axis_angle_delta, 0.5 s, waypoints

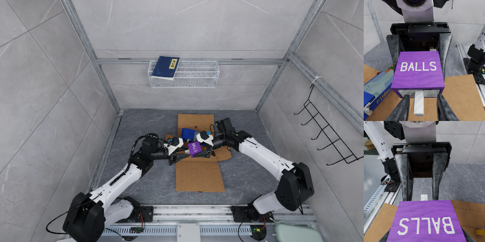R 239 -4 239, -18 92 -34, 98 18 -3, 58. L 227 36 240, 16 -97 -20, -99 -16 1, 34. Camera -114 64 889, 64 -1 -77, 0 -100 1

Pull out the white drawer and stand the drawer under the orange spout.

right position: -0.3 -0.3 0.2; rotation: 0.30 0.95 0.02 0.8; gripper: 4.5
left position: 0.2 0.3 -0.4; rotation: 0.98 0.19 0.03 14.8; gripper: 3.4
